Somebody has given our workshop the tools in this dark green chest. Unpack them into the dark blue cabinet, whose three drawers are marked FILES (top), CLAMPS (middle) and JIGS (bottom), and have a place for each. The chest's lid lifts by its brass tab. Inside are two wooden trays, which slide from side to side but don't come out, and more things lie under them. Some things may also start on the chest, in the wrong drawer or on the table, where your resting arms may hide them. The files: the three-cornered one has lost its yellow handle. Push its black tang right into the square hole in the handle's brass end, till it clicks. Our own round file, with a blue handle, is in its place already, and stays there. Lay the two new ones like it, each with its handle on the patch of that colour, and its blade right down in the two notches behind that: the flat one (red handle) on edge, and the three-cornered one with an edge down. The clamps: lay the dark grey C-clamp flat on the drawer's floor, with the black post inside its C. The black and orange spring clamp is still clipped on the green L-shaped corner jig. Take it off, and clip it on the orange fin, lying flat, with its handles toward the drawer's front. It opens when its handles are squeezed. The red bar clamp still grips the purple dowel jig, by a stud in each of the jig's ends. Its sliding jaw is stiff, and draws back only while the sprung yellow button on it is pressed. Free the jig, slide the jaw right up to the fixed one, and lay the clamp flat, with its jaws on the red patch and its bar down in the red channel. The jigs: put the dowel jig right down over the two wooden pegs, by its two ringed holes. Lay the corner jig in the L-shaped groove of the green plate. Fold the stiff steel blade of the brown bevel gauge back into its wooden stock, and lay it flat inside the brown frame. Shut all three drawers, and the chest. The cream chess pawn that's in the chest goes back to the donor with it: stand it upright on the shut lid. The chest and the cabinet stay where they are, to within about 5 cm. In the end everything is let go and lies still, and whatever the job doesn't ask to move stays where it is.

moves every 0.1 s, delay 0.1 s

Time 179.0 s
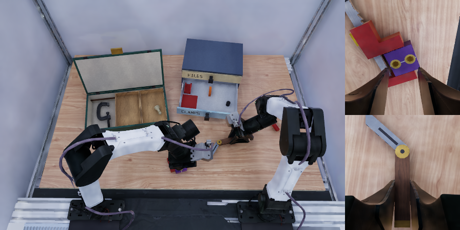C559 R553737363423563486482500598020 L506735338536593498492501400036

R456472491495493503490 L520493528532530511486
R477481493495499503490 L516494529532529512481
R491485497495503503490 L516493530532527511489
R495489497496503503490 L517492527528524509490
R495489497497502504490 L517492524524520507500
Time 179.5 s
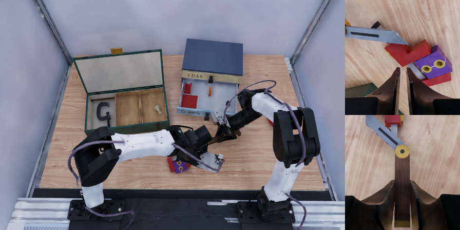C559 R541732362426563477472502596020 L513733345530594518459529413008

R495489498498502504490 L516492520519516505493
R495489498498502504490 L514493517516512504500
R495490499499502504490 L512495512511509503500
R496492499500501503490 L510497508508506502500
R498494500 L508498505506504502500
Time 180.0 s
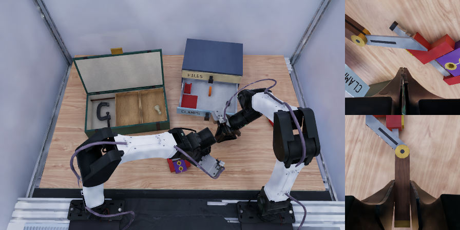C559 R540730361424561477474504596020 L516731350529591528445540427000

R499496500 L508498504505502501500
L507499503504502501500
L507499503504502501500
L506499502503502501500
L504499502
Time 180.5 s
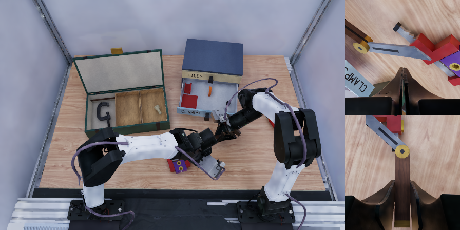C559 R540729361423560477474503597020 L517731351529591530443542429000

L502499501
hold
hold
hold
hold
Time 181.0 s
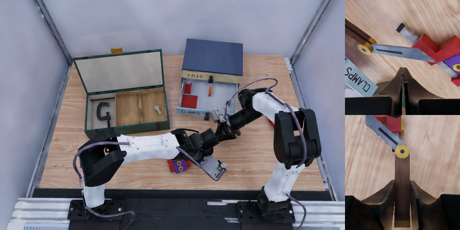C559 R540729361423560477474503597020 L518731352529590532443543430000

L498505500
L497509501
L498514500
L497520499499499501500
L500520493
L503517489499499503500
L508511484
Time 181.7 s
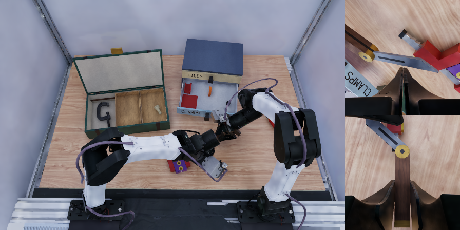C559 R540729361423560477474503597020 L520733352530590532443544431000

L512505483
L517501483498498499500
L518501482497498500500
L519501485497498500500
L520502487497498500500
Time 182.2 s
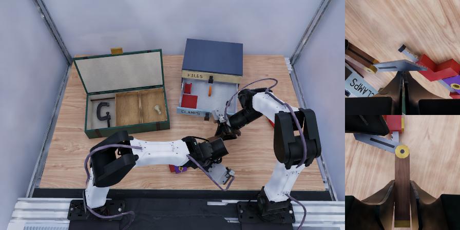C559 R540729361424561477474504596020 L526734347529589535442545433000

L520502490497498500500
L520502493497498500500
L520501496497498500500
L518500500497498500500
L512499500497498500500
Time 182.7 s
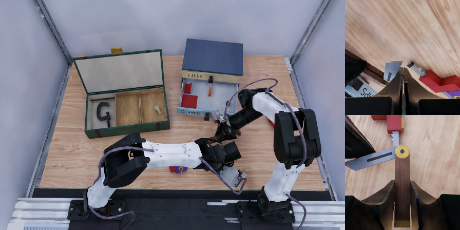C559 R540729361424561477474504596020 L536734345529589534442545432000

L508500501497498500500
L506500501497498500500
L507500502
L506500502
L506499502
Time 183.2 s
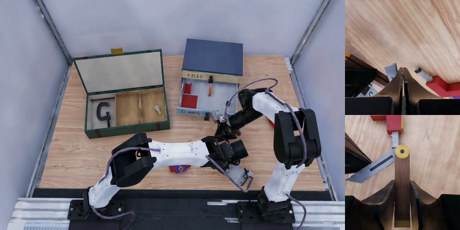C559 R540729361424560477474503597020 L540734346528590533442544432000

L506499503
L506498503
L505499504
L504499504
L502499503
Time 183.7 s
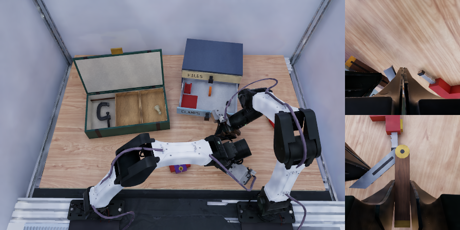C559 R540729362423560478474503597020 L542734347528590533442543431000

L501499502
hold
L500499502
L500499502
hold
hold
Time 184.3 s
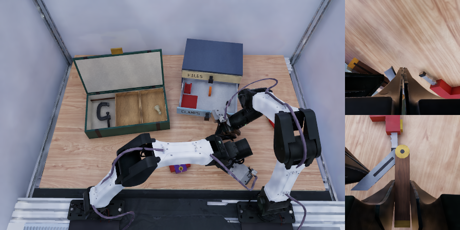C559 R540729362423560478474503597020 L543733347529590532442543431000

L498501502
L498501502
L498501502
L498500502
L498500502
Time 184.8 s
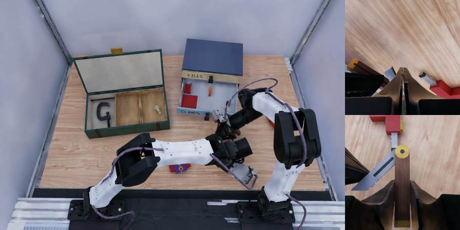C559 R540729362423560478474503597020 L543733347529590532443543430000

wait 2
L495497495
L492493489
L484482482500500501514
L476472477500499501505
L476465477
L470467487498498499500
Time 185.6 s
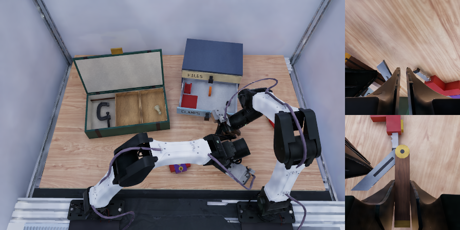C559 R540729361423560477474503597020 L539732345527591531444541428005

L462479498496496500506
L451492507493494503506
L460498507493495503506
R504502500500503500490 L461497508492495502505
R507503500500506500490 L462496505492496501505
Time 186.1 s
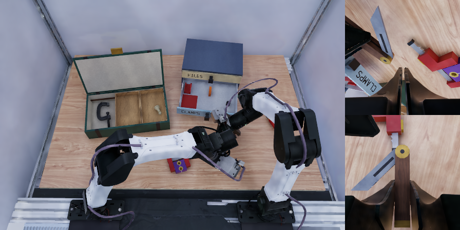C559 R540729361423560477474503597020 L528725348526592530449539423004

R511504500500508500490 L455496505490496501500
R510504501501508500490 L465495503492498500500
R513505503501511501490 L465494504492498500505
R515507504502514501490 L464496503491499500505
R519508504501517502490 L457499504490498501500
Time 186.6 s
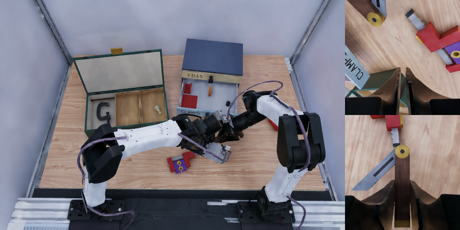C559 R543729360422560483482504598020 L515723354524594525457533416008

R514506506502513502490 L464498502492499501500
R513505508503514503490 L465497502492500501500
R513506507503514503490 L465498500491501501500
R517508505502517503490 L458499502489500501500
R513505507502514502490 L465499500491500501500
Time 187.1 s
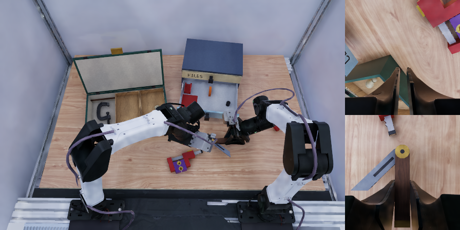C559 R550731359420560497499504600020 L502722361523595519464527410010

R513505508503514503490 L465498500491500500507
R514506508503515503490 L466499497490501500507
R518508506503517503490 L460500499489500499505
R514505507503514502490 L466500498491500500500
R514504509503513502490 L466500497491500498500
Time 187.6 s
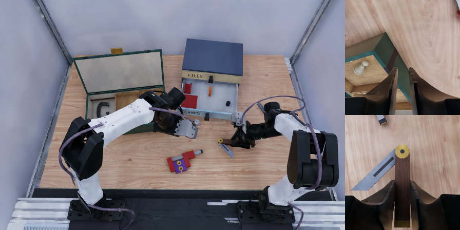C559 R556733359420559512518504598020 L488721368522597514473520406016

R515505509503514503490 L468500496491500497500
R519507508503517503490 L463500499490499495500
R515506507503514502490 L469499497492500496500
R514504509504513502490 L470499497493500495505
R516504510504514502490 L472499496493500494505
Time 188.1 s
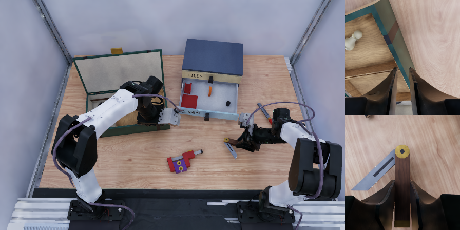C559 R561734359423558525534504594020 L474721375524597510482515403017

R520507508504517502490 L467499499493499492500
R516506507503514502490 L473500496493499493500
R516505509504514501490 L474500496494500492500
R518505511505514501490 L476500496494500491500
R522508509504517501490 L471499500493499489500
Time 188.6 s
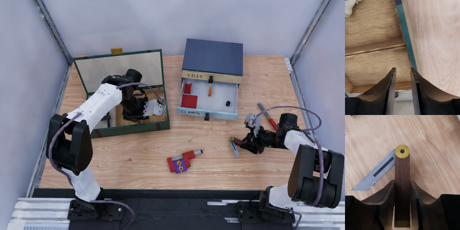C559 R566736359427557538549505587020 L461721380529595509491512401020

R518506509504513500490 L477499498494499491500
R514508510504510500490 L479499501494500491505
R510511510505506499490 L482500503494500490505
R510516508504506499490 L476501507493499489500
R509514507503505499490 L480502503494499491500
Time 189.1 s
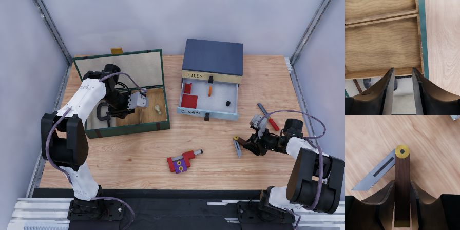C559 R570738360432555548560505580020 L447720385536593509501510400025

R508512508503504499490 L481501503494499490500
R507511508503503498490 L483500503494500489500
R506511507503502498490 L478499508494498487500
R505511505502502498490 L483501503494499489500
R505511505 L483503502494498489500
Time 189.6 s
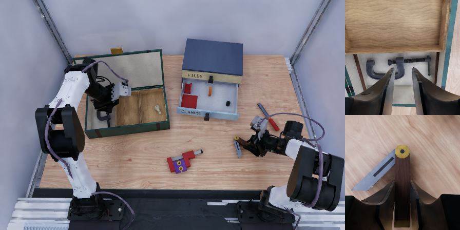C559 R571740360433554550562504579020 L432720393542590511512507401025

R505510504 L485504501493499488500
R505510504 L485503504494499487500
R505510504 L491514500494499489500
R505509504 L504521492495502491500
R505509504 L516519489496504493500
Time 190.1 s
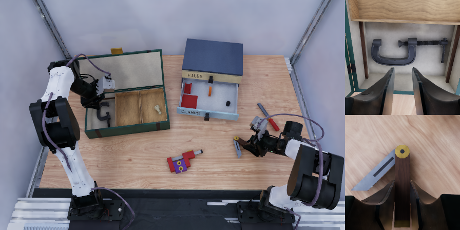C559 R571741360433554550562503579020 L420723397547587512520503402025

R505508504 L519520490497505493500
R505507503 L518520492498504494500
R505504504 L518520493498504494500
R505501504 L517518493497504494500
R503501503 L517516493497504494500
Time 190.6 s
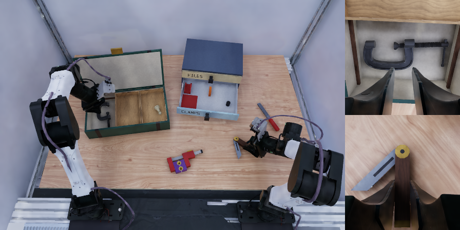C559 R572742361433554551562503578020 L420728396548587511520501402025

R502501501 L517516493498504494500
L518516491497504495500
L518514491497504495500
L517512491497504495500
L517513491497504495500
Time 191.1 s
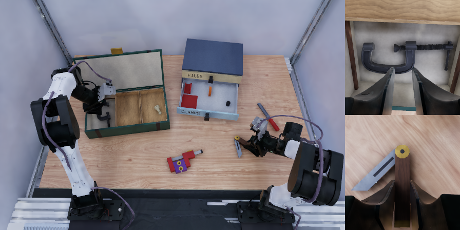C559 R572742362435555552563501578020 L420731397548587511520502402025

L518513489496504494500
L518511490496504494500
L518509490496504494500
L518508490496504494500
L518507489496504494500
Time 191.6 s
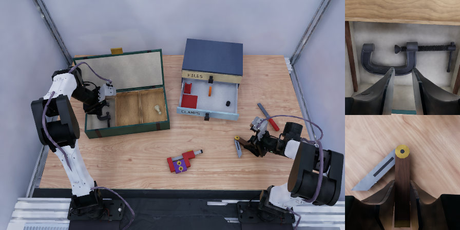C559 R572742362435555552563501578020 L420733397548587512520502402025

L518507489496504494500
L516506490497504495500
L511504493498503497500
L505501496
L501499498
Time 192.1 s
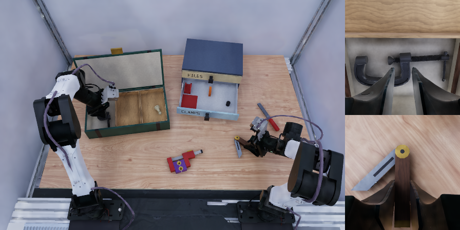C559 R572742362435555552563501578020 L424735395552585508516500401025

L499499498
L499499498
L499499498
hold
hold
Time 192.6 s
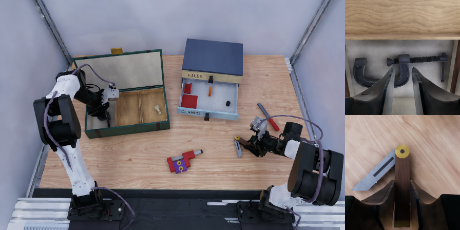C559 R572742362435555552563501578020 L425735395553585508516499401025

hold
hold
hold
R500500499499500501516
R500500499499500501516
R500500500500500501514
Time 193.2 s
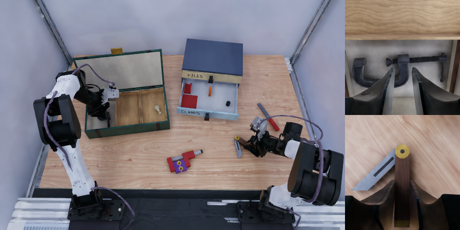C559 R572743361434555552563502578027 L425735394553585507516499401025

R501499502
R501499503
R501499503
R501499503
R501491503 L496502500500498500500
R501484503 L494504499500496501500
R501470503 L493509499500495501500
R501456504 L491512500501494501500
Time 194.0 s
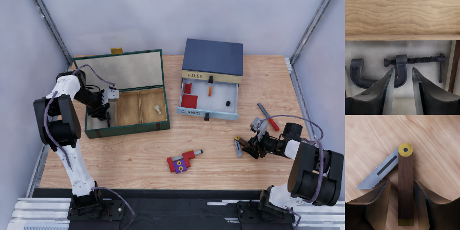C559 R572742360434555551563504577035 L425736393553585506516497401025

R479451500503489501506 L491512504502495501500
R456455492502479503506 L491512507503496501500
R433465483500469505510 L493510508503497501500
R421470477499464507506 L494511507503497501500
R421474478500463508510 L494511507503497501500
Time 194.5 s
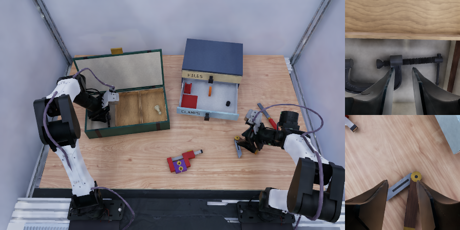C559 R561728360425553539547501588044 L424739392553584506519496402025

R421477481502462508506 L494511507503498502500
R421488482501462509508 L494511507502498502500
R421495482501462509500 L494511507502498502500
R422500483502463510507 L494511507502498502500
R422501487504464511500 L494511507502498502500
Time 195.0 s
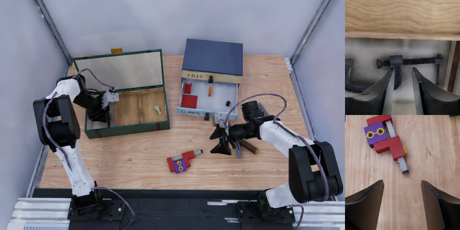C559 R530725352412547496499507600055 L424739392554584507519496402025

R444508494506474510500 L494511507502498502500
R466514499506484509500 L494511507502498502500
R486514501506493507500 L494511507502498502500
R493512504505497506500 L494511507502498502500
R495509501504498505500 L494511507502498502500
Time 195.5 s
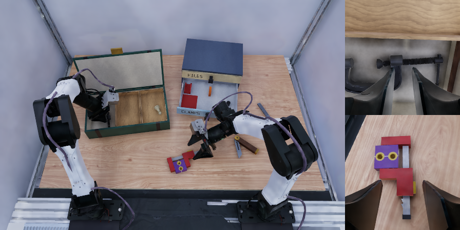C559 R514733349414543473472505596059 L424739392554584507520496402025

R496508499503498504500 L494511507502498502500
R497504498502498504500 L494511507502498502500
R497500498502498504500 L494511507502499502500
R497499497501498503500 L494511507502499502500
R497499496501498503500 L494511507502499502500
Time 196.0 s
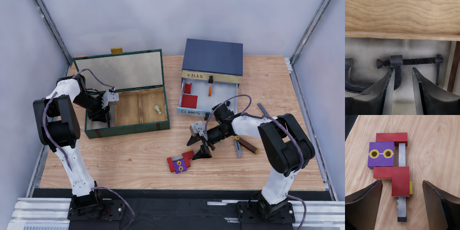C559 R514736350413542474472502596059 L424739392554584507520496402025

R498499495500498503500 L494511507502499502500
R498499495500498503500 L494511507502499502500
R498499496 L494511507502499502500
R498498497 L494511507502499502500
R499499498 L494511507502499502500
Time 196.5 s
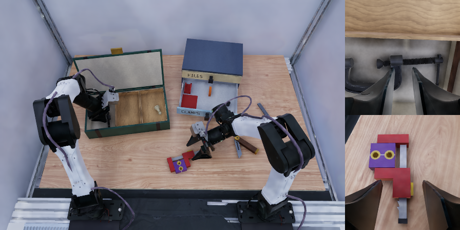C559 R513735350413540473471501596059 L424739392554584507520496402025

L494511507502499502500
L494511507502499502500
L494511507502499502500
L494511507502499502500
R500504501 L493503507502499502513
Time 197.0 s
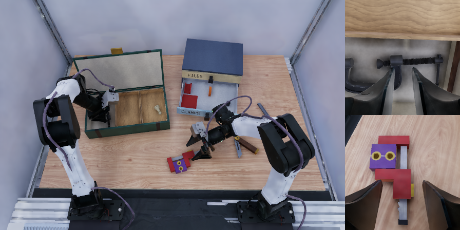C559 R513735349412539472470501596059 L424739392554584508520496402025

R501507502 L492494507502499502513
R501515502 L492495509503499502510
R501519501 L491496512504499503500
R500516501 L491496513504499503500
R500512503 L491496512504499503500
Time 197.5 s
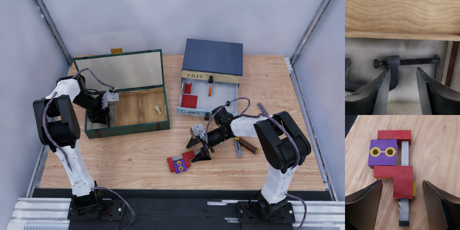C559 R513740349413540471470503595059 L425739391554584506520495402037

R499508505 L491496512504499502500
R499505504 L492499511504499502500
R500503503 L492501510503499502500
R500501502 L495506506
R500500502 L497509504
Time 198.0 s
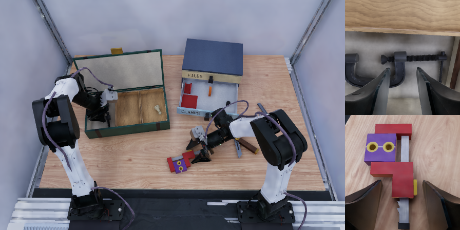C559 R513743349413540472470502595059 L423738393553584509521498402037

R500500502 L497509503
L498511502
L498513500
L499513499
L499514498
